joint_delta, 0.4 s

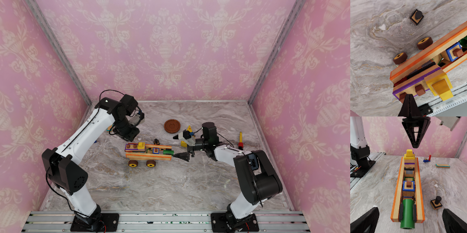R joints 18 94 44 19 -68 -33, 295 -49 156, 2 98 -20, 100 -1 6, 92. L joints -24 103 105 -87 3 7, 310 157 197, 6 -8 -100, -52 -85 3, 0. Camera -114 -57 872, 64 1 -77, 0 -100 -1

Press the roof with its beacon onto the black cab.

R484567448673457580501 L470519514464478459500
